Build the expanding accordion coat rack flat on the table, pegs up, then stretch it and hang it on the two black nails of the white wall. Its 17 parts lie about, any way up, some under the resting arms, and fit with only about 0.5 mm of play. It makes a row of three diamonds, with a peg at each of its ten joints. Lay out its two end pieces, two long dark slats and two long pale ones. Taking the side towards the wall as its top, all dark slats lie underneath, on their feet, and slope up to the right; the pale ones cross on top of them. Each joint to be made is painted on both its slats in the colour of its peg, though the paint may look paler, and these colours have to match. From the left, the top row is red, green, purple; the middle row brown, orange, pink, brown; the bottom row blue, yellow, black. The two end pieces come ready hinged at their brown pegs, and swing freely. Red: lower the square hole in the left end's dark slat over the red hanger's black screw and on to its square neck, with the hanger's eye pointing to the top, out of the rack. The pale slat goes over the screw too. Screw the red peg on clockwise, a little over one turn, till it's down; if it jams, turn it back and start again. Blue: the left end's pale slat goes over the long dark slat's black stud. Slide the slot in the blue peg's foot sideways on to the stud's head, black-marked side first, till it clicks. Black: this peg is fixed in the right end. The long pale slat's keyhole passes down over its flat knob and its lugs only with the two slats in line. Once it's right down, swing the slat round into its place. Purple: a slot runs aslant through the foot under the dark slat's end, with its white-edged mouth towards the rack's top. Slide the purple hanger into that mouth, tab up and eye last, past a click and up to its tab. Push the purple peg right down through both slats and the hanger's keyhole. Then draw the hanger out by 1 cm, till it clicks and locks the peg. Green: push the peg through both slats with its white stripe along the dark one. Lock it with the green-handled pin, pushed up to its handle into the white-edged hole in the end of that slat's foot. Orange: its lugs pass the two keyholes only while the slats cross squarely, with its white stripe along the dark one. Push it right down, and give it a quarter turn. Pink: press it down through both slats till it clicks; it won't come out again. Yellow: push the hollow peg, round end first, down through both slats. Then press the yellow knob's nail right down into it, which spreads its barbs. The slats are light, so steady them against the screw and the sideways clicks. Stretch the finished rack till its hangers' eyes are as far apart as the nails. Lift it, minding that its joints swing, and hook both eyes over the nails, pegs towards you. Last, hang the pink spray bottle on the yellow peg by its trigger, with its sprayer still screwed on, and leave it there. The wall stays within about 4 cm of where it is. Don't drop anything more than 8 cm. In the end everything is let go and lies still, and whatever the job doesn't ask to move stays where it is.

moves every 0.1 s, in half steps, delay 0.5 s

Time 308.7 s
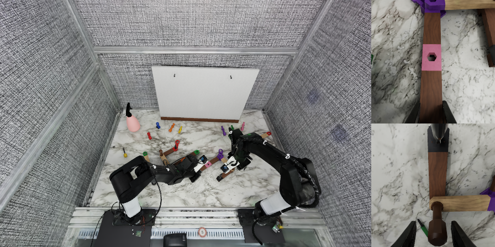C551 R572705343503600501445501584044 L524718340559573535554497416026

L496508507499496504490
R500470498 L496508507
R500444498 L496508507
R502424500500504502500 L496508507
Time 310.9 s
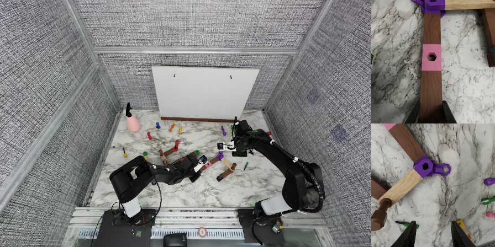C551 R574695364497595531510470595044 L524718340559573535554497416026

R500518566524548531500 L496508507
R499522568524546531500 L496508507
R498524566524546531500 L496508507
R499522568525546533500 L496508507
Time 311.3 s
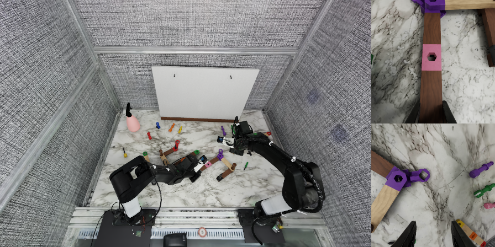C551 R574696370495590542535462585044 L524718340559573535554497416026

R501518568525546535500 L496508507
R501514568526544537500 L496508507
R503514567528544538500 L496508507
R503514567528542538500 L496508507
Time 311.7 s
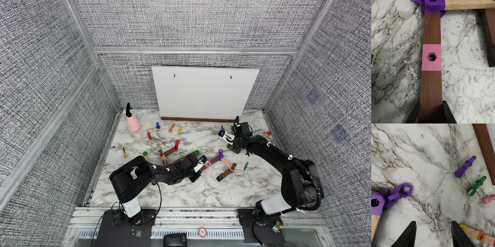C551 R575699377494585552558460571044 L524718340559573535554497416026

R503514567529542540500 L496508507
R503510567529540540500 L496508507
R503506567529540542500 L496508507
R503502551524528531500 L496508507
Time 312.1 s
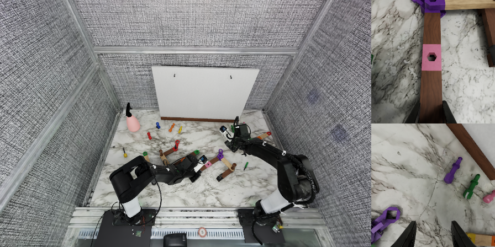C551 R575701385493579561577465554044 L524718340559573535554497416026

R504500547524526529500 L496508507
R505500542522524528500 L496508507
R507506542522524528500 L496508507
R507508529516518521500 L496508507
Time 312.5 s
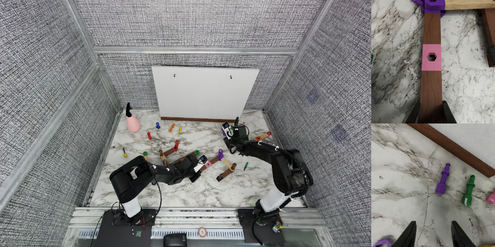C551 R575705392492571570590476535044 L524718340559573535554497416026

R507506527515516519500 L496508507
R506502525515514517500 L496508507
R507506527515516517500 L496508507
R507510527515516517500 L496508507
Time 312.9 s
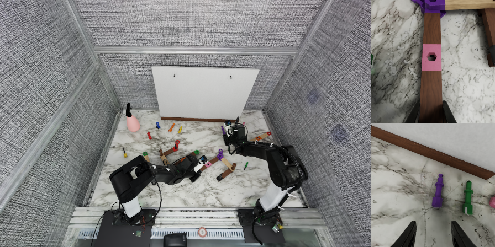C551 R574706397491565576596486524044 L524718340559573535554497416026

R507508527515516519500 L496508507
R508504523514512515500 L496508507
R508500516513508509500 L496508507
R507498513510506506500 L496508507
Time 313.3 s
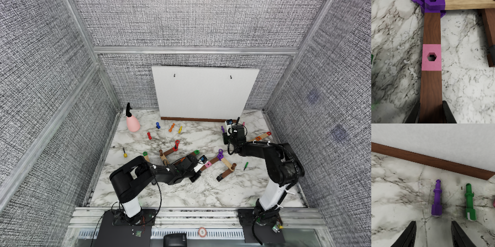C551 R574706399491561579598493517044 L524718340559573535554497416026

R506502509507504504500 L496508507
R506506507507504502500 L496508507
R506506507507504502500 L496508507
R507506504 L496508507
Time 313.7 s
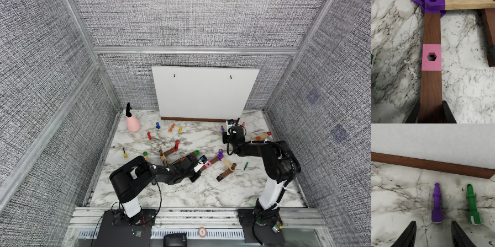C551 R574707402491558581599499512044 L524718340559573535554497416026

R505502503 L496508507
R503498503 L496508507
R500496502 L496508507
L496508507
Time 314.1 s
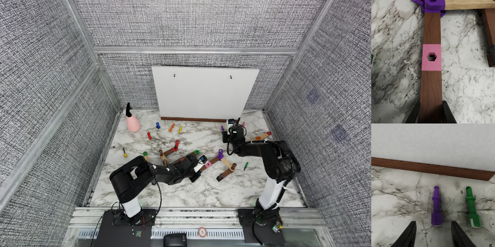C551 R575707402491556582599500511044 L524718340559573535554497416026

L496508507
R500504498 L496508507
L496508507
R501520504498498499494 L496508507
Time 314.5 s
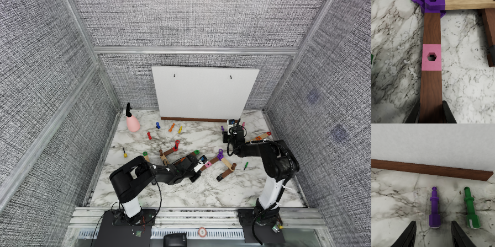C551 R575707403492555583600500510044 L524718340559573535554497416026

R500534508498498499494 L496508507
R501542510 L496508507
R498532515 L496508507
R495514520 L496508507
R493502522506496500500 L496508507
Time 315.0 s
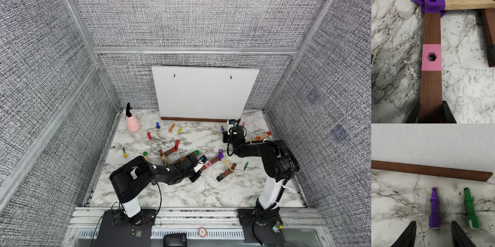C551 R575708403492554584600500510044 L524718340559573535554497416026

R494494524506496500500 L496508507
R493486522508496500500 L496508507
R491488523508496500500 L496508507
R491492523506496500500 L496508507
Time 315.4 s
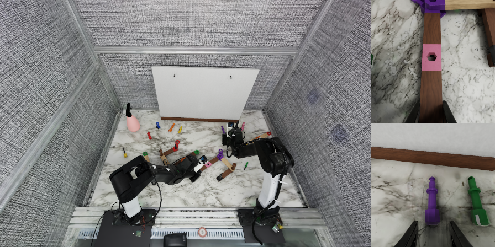C551 R576716403493558581600500509040 L524718340559573535554497416026

R491498523506496500500 L496508507
R491494521506496500500 L496508507
R493494514504496501500 L496508507
R494494510 L496508507
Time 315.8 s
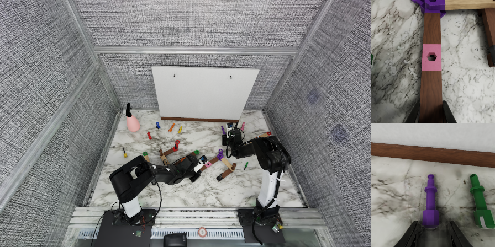C551 R576719404493557582600500509040 L524718340559573535554497416026

R494494510 L496508507
R494494510 L496508507
R494494508 L496508507
R496494507 L496508507
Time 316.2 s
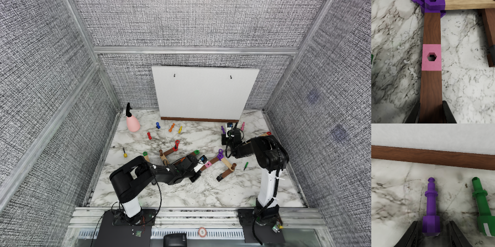C551 R576719406493556583600500509040 L524718340559573535554497416026

R495494505 L496508507
R497496503 L496508507
L496508507
L496508507
L496508507
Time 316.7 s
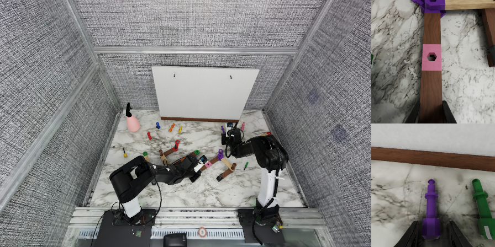C551 R576719406492555583600500509040 L524718340559573535554497416026

L496508507
L496508507
L496508507
L496508507
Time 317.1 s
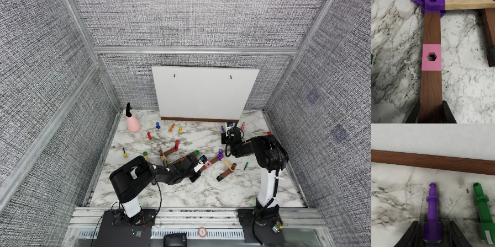C551 R575718407491555583599500510040 L524718340559573535554497416026

R500498500500500500493 L496508507
R500498500500500500493 L496508507
R500498500500500500486 L496508507
R500498500500500500486 L496508507
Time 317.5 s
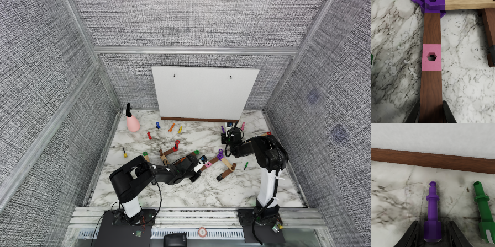C551 R575719407492555583599500510040 L524718340559573535554497416026

R500498500500500500486 L496508507
R500498502500500500487 L496508507
R500498500502500500489 L496508507
R500498502502500500489 L496508507
R500498500502500500493 L496508507
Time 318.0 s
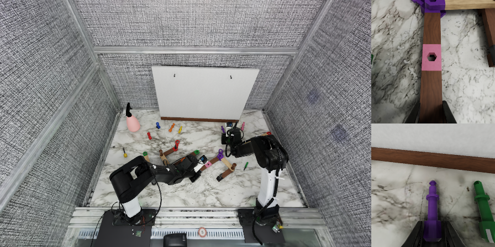C551 R575719407492556583599500510022 L524718340559573535554497416026

R500498500500500500493 L496508507
R500498500500500500493 L496508507
L496508507
L496508507
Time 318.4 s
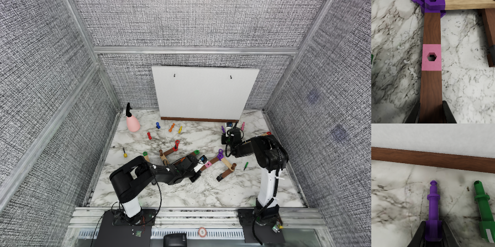C551 R575719407492556583599500510019 L524718340559573535554497416026

L496508507
L496508507
L496508507
L496508507
L496508507
L496508507
L496508507
L496508507
L496508507
L496508507
R500472500 L496508507
R500444500 L496508507
R499434494492502510490 L496508507
R494432491489506521490 L496508507
R491452480479508532490 L496508507
R491478465470512537490 L496508507
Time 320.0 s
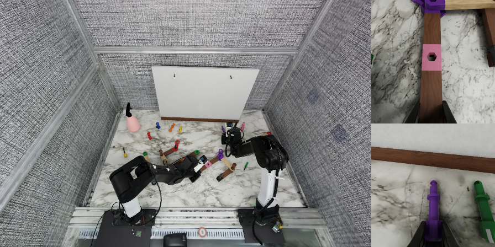C551 R576719407492556582599500510019 L524718340559573535554497416026

R491492457463514540490 L496508507
R489494455461516541490 L496508507
R487488458463518540490 L496508507
R487486458463520540490 L496508507
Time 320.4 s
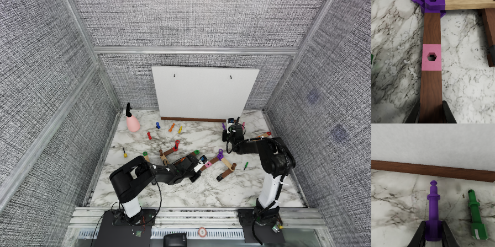C551 R575708406489558581599506509019 L524718340559573535554497416026

R487486456463520540490 L496508507
R488488454462522539490 L496508507
R488488454460524539490 L496508507
R488486454460524537490 L496508507
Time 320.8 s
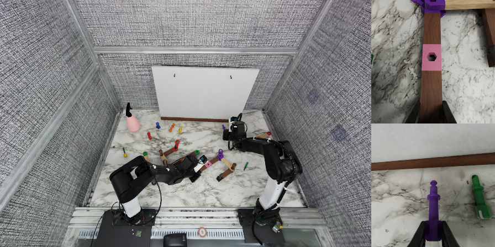C551 R573707400483568571597524500019 L524718340559573535554497416026

R487484456462526537490 L496508507
R488484454461526535490 L496508507
R488484454461526533490 L496508507
R488484454458528531490 L496508507
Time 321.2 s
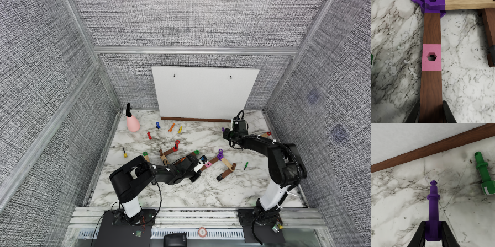C551 R571706394476576560591539486019 L524718340559573535554497416026

R488482454458528531490 L496508507
R488482452458530529490 L496508507
R490484451458530529490 L496508507
R490484451457530527490 L496508507
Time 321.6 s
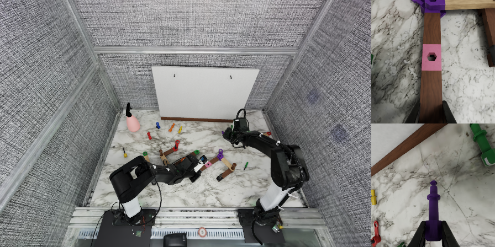C551 R568704387470582549581549468019 L524718340559573535554497416026

R490482451457532525490 L496508507
R488482452457532525490 L496508507
R488482452456532524490 L496508507
R487484450456532524490 L496508507
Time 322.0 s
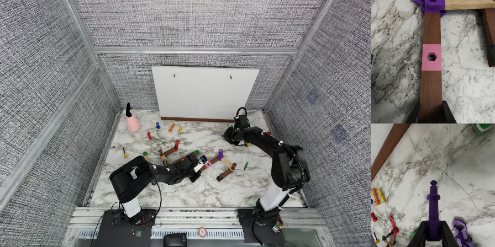C551 R566702382465585539570551451019 L524718340559573535554497416026

R489486449454532522490 L496508507
R489488449454534520490 L496508507
R489488449451534519490 L496508507
R489490449451534519490 L496508507
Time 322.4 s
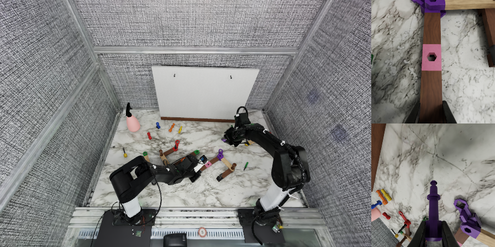C551 R564699376459587527554547430019 L524718340559573535554497416026

R489494447449534517490 L496508507
R489498447448534515490 L496508507
R493504456457526511490 L496508507
R494506460459524510490 L496508507
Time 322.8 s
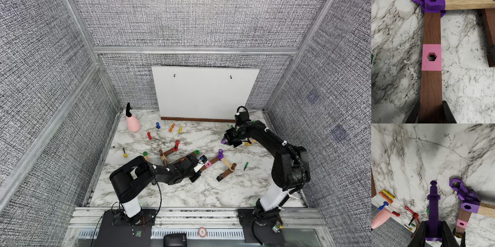C551 R561695370454587517539537416019 L524718340559573535554497416026

R494508462461522508490 L496508507
R493508465461522508490 L496508507
R494510470469516506490 L496508507
R495516472470514506490 L496508507
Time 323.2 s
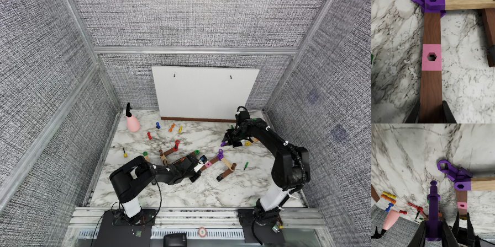C551 R559692364450586509524524406019 L524718340558573535554497416026

R495522474472514505490 L496508507
R495528474472514505490 L496508507
R497530474470514506490 L496508507
R497530474474510503490 L496508507
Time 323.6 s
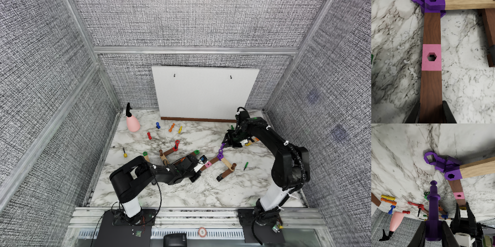C551 R558691362447585504515514402019 L524718340558573535554497416026

R500530475476508502490 L496508507
R502528475480506501490 L496508507
R502526475482504501490 L496508507
R502526477482504501490 L496508507
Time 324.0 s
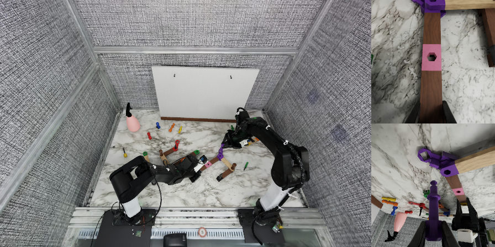C551 R557691361445584502510509401019 L524718340558573535554497416026

R501522479484502500490 L496508507
R501520481485502500490 L496508507
R502514485487502499490 L496508507
R501506489494502500490 L496508507
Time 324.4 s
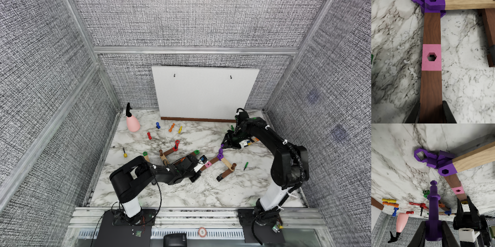C551 R557692360445583501508506400019 L524718340558573535554497416026

R501500496 L496508507
L496508507
L496508507
L496508507
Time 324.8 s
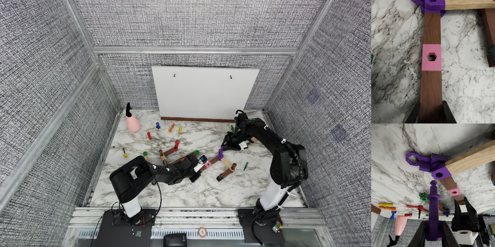C551 R557694358445583496507500400019 L524718340558573535554497416026

L496508507
L496508507
L496508507
L496508507
